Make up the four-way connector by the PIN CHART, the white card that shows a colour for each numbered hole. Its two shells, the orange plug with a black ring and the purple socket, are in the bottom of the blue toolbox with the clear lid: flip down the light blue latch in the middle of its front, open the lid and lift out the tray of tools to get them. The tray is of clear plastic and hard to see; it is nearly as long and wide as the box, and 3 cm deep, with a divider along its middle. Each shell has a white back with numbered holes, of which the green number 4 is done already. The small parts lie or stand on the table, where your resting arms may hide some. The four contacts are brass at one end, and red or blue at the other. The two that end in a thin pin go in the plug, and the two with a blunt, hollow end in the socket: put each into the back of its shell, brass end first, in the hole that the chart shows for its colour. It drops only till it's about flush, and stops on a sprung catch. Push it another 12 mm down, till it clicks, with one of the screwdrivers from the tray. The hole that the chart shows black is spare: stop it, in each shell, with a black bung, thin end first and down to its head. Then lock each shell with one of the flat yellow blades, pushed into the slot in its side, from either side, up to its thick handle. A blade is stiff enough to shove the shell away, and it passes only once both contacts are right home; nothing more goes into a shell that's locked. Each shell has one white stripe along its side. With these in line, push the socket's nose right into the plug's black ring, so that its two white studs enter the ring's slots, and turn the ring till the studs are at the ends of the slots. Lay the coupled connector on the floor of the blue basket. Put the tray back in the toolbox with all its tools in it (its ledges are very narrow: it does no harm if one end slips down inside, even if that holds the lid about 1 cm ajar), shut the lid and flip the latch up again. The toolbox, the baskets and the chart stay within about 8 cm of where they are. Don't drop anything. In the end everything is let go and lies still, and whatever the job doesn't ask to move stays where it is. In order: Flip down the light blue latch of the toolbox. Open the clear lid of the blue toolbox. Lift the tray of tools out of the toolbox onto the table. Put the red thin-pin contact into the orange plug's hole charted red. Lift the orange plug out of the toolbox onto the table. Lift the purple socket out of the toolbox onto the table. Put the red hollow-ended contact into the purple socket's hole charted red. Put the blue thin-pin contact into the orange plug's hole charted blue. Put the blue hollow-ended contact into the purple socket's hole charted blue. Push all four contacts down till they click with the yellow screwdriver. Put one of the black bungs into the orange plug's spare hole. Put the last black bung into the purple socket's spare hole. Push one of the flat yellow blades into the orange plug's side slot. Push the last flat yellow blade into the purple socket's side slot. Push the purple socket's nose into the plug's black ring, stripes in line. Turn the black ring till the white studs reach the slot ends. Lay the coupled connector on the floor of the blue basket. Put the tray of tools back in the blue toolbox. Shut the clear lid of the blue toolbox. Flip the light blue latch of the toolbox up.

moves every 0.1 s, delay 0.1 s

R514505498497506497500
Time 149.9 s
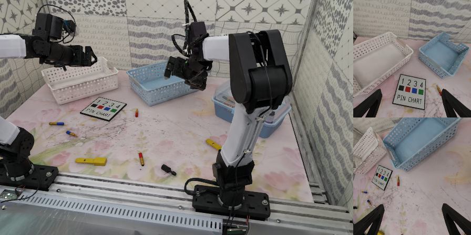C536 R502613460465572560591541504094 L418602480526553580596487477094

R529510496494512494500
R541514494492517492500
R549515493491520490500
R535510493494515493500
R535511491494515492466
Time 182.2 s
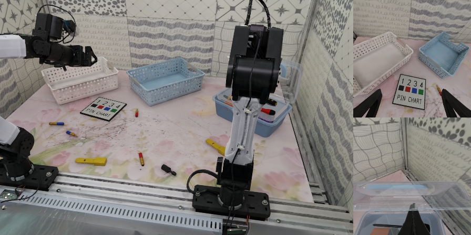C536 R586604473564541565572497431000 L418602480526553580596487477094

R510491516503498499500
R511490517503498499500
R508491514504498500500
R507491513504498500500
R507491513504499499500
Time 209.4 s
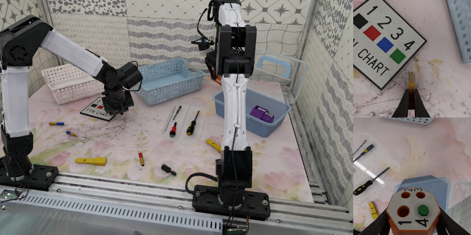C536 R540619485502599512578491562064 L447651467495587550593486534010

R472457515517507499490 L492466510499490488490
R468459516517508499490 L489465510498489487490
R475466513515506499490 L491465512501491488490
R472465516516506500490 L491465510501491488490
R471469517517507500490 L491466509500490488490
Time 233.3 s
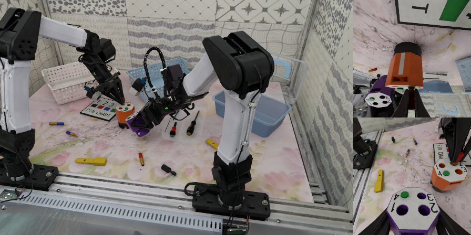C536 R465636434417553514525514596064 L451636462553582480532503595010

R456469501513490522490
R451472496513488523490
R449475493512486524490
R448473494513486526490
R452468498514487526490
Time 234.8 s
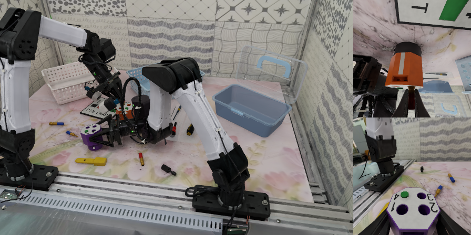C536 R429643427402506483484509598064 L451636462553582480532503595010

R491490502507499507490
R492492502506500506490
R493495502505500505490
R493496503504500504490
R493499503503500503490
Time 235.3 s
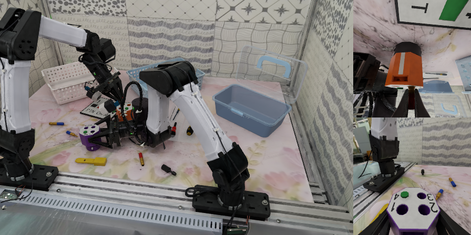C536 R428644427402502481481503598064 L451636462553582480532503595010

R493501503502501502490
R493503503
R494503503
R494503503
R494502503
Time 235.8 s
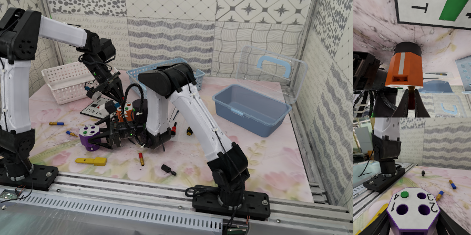C536 R428644426402500480480500598064 L451636462553582480532503595010

R494502503
R494502503
R494502503
R496502503
R497502503
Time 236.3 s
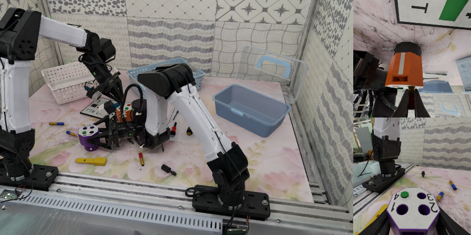C536 R427644427402500480480500598064 L451636462553582480532503595010

R498502503
R499502502
R499502502
R500502502
R500502502
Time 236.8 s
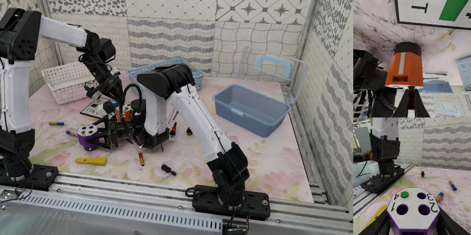C536 R426644427402500481481500598064 L451636462553582480532503595010

R501502502
R501502502
R500502501
R500502501
R501502501
R501502501
R501502501
R500502501500500500521 L500500500500500500514
R500502501500500500521 L499501500499500500512
R501500501500500500516 L500501500499500500511
R500487500504499504500
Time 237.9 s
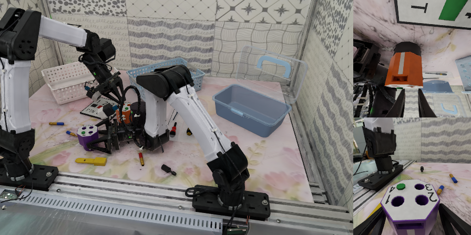C536 R426649427402504483483506598084 L451636462554582480532502595021

R500484499505498505500 L500501498
R500484499505498505500 L499502498
R500484500505498505500 L499502498
R500485500505499504500 L500502498
R502480500504499504500 L500495498
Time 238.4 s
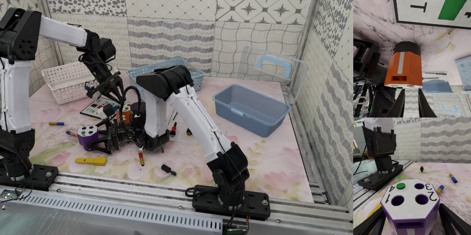C536 R426648427402503483483505598084 L451636462553582480532503595021

R505474500503499503500 L500488499
R512469501502499502500 L500482500
R517470501 L499480500
R519479502498501498500 L498485498
R517488501496502495500 L498491497
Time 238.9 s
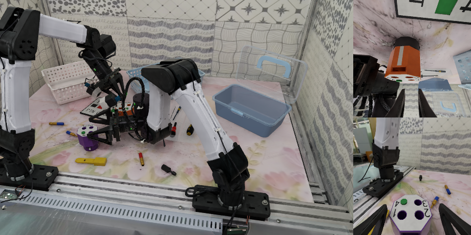C536 R429636428401498483483499599084 L452632463553582479532503595021

R515496500492505492500 L499494497
R513500500490508489500 L499494498
R513502502488512486500 L499494499
R513504505487516484500 L499494499
R514507506486518482500 L500494500
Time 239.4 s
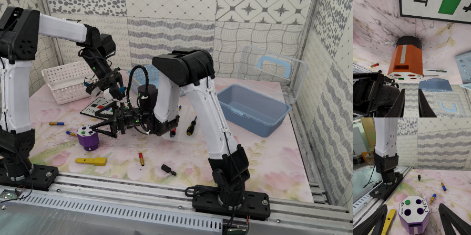C536 R435630428401506491492509599084 L451632462553582478532505595021

R515511507485519479500 L500494500
R515517504484519477500 L500494500
R516521499484518476500 L500495500
R515529494484516476500 L486498495503502502500
R515535492484514477500 L472503490504503504500
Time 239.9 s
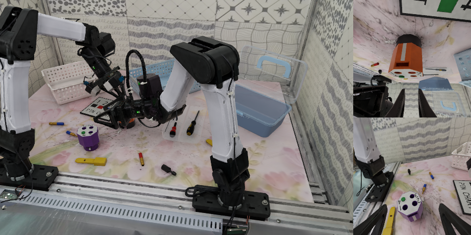C536 R439627430404525511516520597084 L451630462553582479533503595021

R514536492485512479500 L462507485503503506500
R515535492485511479460 L455516484503503509514
R516531492486511480460 L455522484503504510514
R516526493487510481471 L457525483503506510508
R514522494488510482491 L457527483503506510500
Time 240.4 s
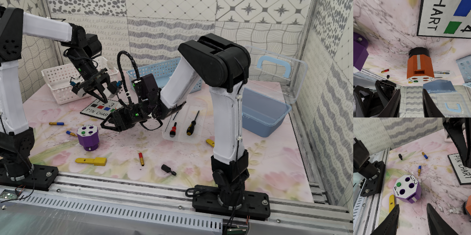C536 R443635428413546517532529590043 L438631457549585481535501594034

R511519495488509483495 L457527484504506510500
R509516495489509484500 L459526485504506510500
R508516494489508484500 L459526486504506509500
R507516492488508483500 L459527487505507509500
R506516492489508483500 L460528486505507509500
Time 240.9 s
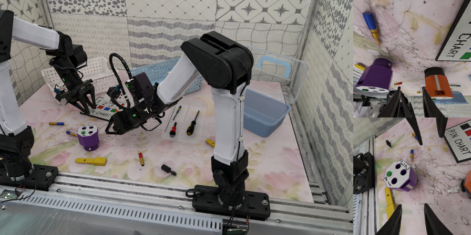C536 R446640427424563518547533582036 L423638449540589481539502592035

R508517491488508483500 L460528485505507510500
R512520490487508482500 L459527486505507510500
R514523490487508481500 L460526486505507510500
R516525488485508479500 L471520492504506508500
R519527485483509476500 L483514497503505506500
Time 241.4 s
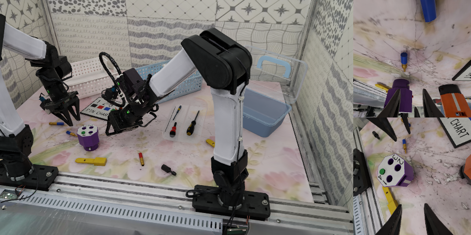C536 R447642425438577516560534572036 L409647442532593483544502590035

R523526482482510474500 L491509501502503504500
R526523480481510473500 L493508500501502503500
R530519479481510472500 L493508499500501503500
R533517479480511471500 L493508498500501503500
R536515478480511471500 L495507498500500503500
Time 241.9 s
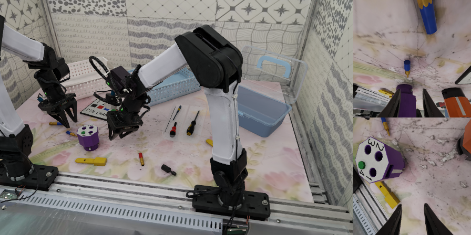C536 R452644422459591507576529558036 L407648443530594484547500588035

R539514476479511471500 L497505498
R541513475479511471500 L498503500
R542512475479511471500
R536511480484508476500
R535510482485507478500
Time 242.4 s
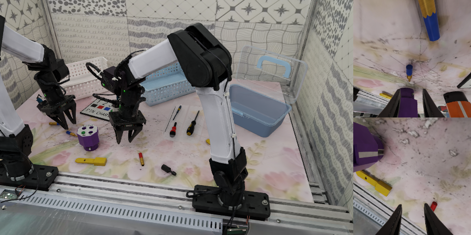C536 R459645418480598493588521544036 L406649442528595485547500588035

R533509484486507479500
R531508487486507480500
R527507489488505483500
R526507490489504484500
R525507491489504485500
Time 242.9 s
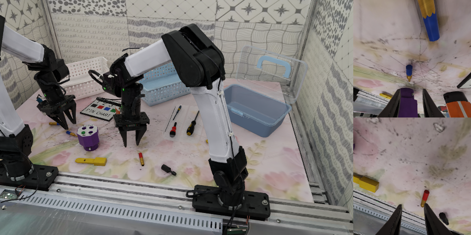C536 R465646415495598483593511534036 L406649442528595485547500588035

R524507492489504485500
R524508492489504485500
R524507491489504485500
R521506491490503487500
R518504491492502489500
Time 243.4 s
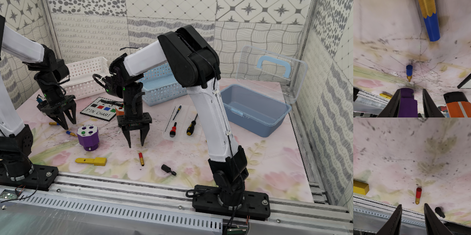C536 R468647416502597476596505529036 L406649442528595484547501588035

R516504490493501491500
R514503490494500491500
R514504491494500492500
R514504491494499492500
R512503492495499493500
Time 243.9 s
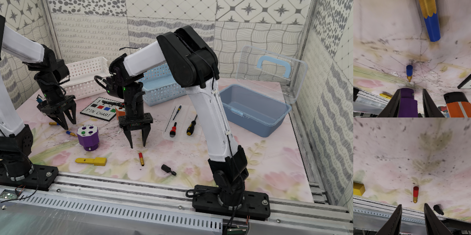C536 R470647415504597474596503528036 L406649442528595484547501588035

R509502494496499495500
R506500497498500497500
R503499499
hold
hold
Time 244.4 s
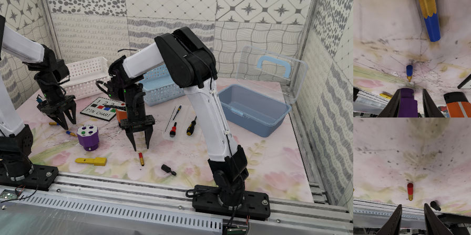C536 R472648413510595470596499527036 L406649442528595484547501588035

hold
hold
R498508498 L499507499499501500500
R498513497 L498513499
R497518495 L497516499500502500500
R499516495 L498511502502502500500
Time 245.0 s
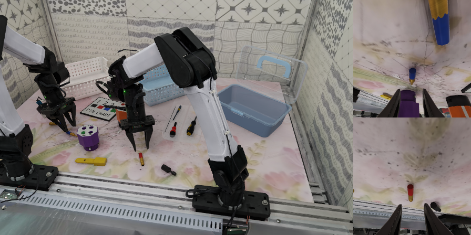C536 R472650413509595470596499527036 L406652440527594481546504589035

R499515495 L499509506504503499500
R498513495500501501500 L500508507504503499500
R498514495 L500510505503503499500
R498512495 L500507504503503500500
R498512495 L500506505503502500500
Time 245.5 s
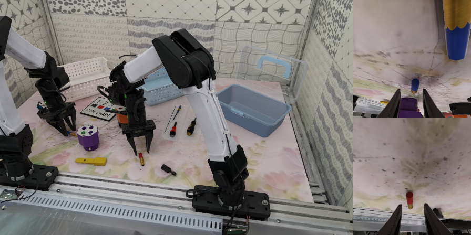C536 R472653413509595471596499527036 L405656440528594481547504588035

R498513495 L500507505503502500500
R499514495 L500509505503502500500
R499512495500500500493 L500507504502502500493
R499509495500500500493 L500503505503502500493
R499506495 L500503504502502500500
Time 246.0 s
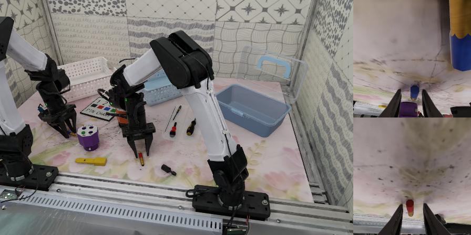C536 R472656413509595471596499526032 L405658441528594482547503588031

R499505495 L499502503
R499505494 L499502503
R500504494 L499502503
R500503495499500500470 L499502503501502500471
R499502497500500500470 L499502503501501501471
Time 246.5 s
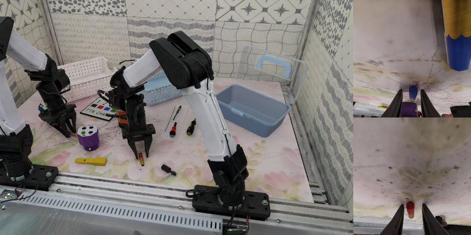C536 R472657413509595471596499526021 L406658441528594483548502588020

R498501499500500500489 L498502500500501501489
R498501499500500500490 L498502500500501501491
R498501499500500501491 L498502500500501501491
R498501499500499501491 L498502500500501501491
R499501499 L498502500
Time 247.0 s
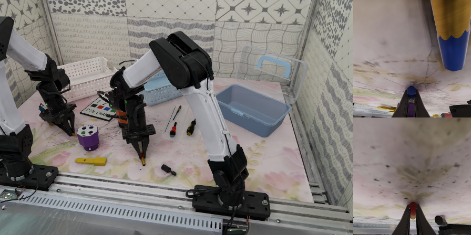C536 R473657412510595471597498526010 L406658442529594483548501587010

R499501499 L498502500
R499501499 L499502500
R499501499 L499502500
L498502500
L498502500
L498502500
L498502500
L499502500
L499502500
R498489499 L498495500
R497478499 L499488500500500500491
R492471501506499503491 L499481500
R488466504512498505491 L499474500
R479460508520498507491 L500476503
R472456512525497509491 L500481503
R468459519527498510491 L500487501
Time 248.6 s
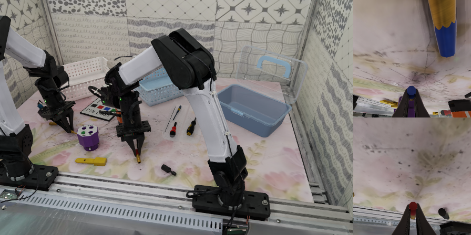C536 R467649410507598482595499531010 L405654441529594482548502588010

R466462525529499511491 L500490501
R465462530530500511491 L500490503
R465461532531500512491 L500490504
R463457532532500513491 L500491504
R463455532532500514491 L500494503
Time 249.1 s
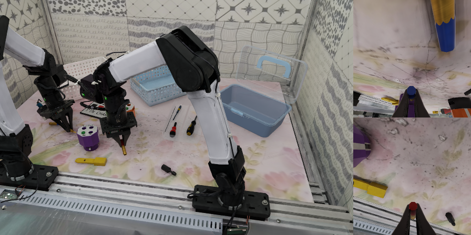C536 R457643414500600509593497535010 L405652441529594482548502588010

R461452532533501515491 L500497501
R460449532533501516491
R460447531533501516491
R462445531533502517491
R471450527526503515491
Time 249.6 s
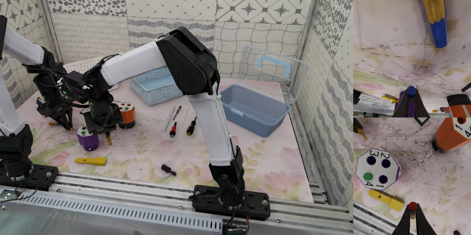C536 R443635419488590542592494539010 L405651442529594483549501587010

R473451525524503514491
R476452523523503514491
R475453521522502513491
R476458519521502513491
R479463519520502512491
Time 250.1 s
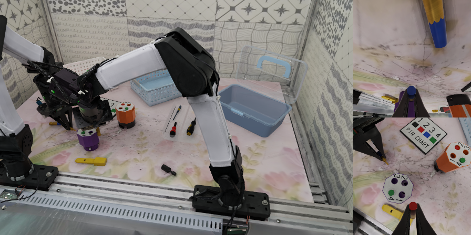C536 R436630423481580557592494538010 L405651442529594483549501587010

R484468517516502510491
R490476515512502508491
R495484512509502506491
R497490510507502504491
R497491510506502504491
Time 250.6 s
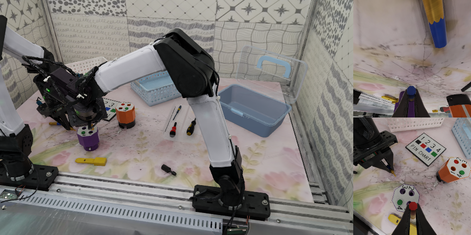C536 R432627425476572565593496538010 L405651442529594483549501587010

R496492509506502504491
R497492509506502504491
R498492509505502503491
R497490509505502503491
R497489509505502503491
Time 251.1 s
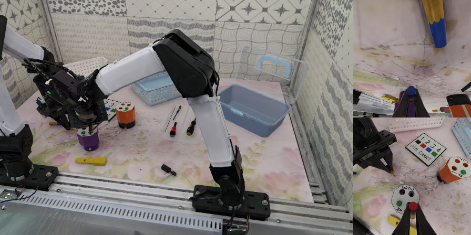C536 R432628425476571566593497537010 L405651442529594483549501587010

R497489508505501503491
R498489508505502503491
R498490507504501502491
R500492506503501501491
R500494504
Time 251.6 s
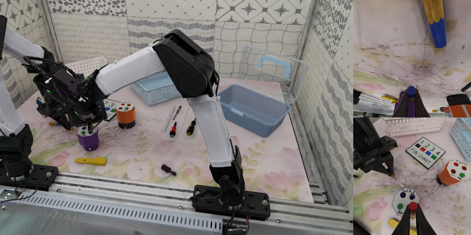C536 R431626426475569568593497537010 L405651442529594483549501587010

R500495503
R500496502
R500496501
R499497501
R499497500
R499497500
R499497500
R499497500
R499497500
R499497500
R499497500
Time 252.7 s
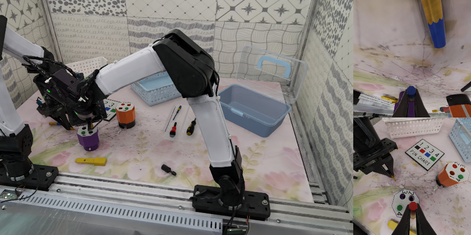C536 R431626427475568569593497537010 L405651442529594483549501587010

hold
hold
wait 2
R501497500502500501491
R501495500504500502491
R500494502508500503491
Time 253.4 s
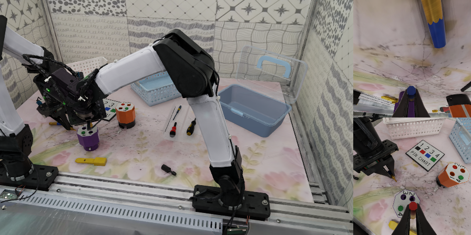C536 R430625427475567570593497536010 L405651442529594483549501587010

R501494504511500504491
R500495504514500505491
R498495504515500506491
R496493504516500507491
R495490504516500508491
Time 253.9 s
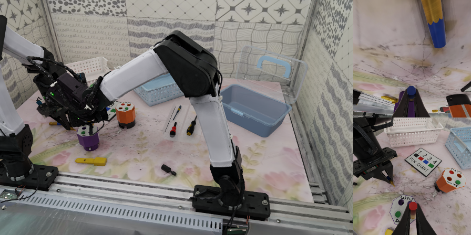C536 R431625429473558577593496536010 L405651442529594483549501587010

R495488504516500508491
R495488504516500508491
R496488503516500508491
R496490502516500508491
R497496501512500506491
